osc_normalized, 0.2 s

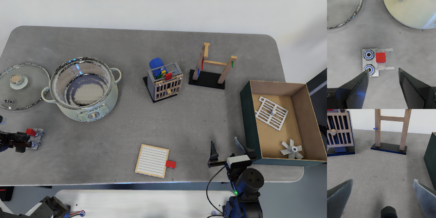R 235 -274 102, 95 14 -28, 14 -99 -2, 87. L 236 425 147, 49 -8 -87, -14 -99 2, 43. Camera 15 -4 852, 42 -6 -90, -1 -100 6

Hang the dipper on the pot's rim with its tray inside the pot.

[0.000, 0.000, 0.000, 0.000, 0.000, 0.000, -1.00, 0.031, -0.005, -0.050, 0.005, -0.001, 0.008, -0.01]
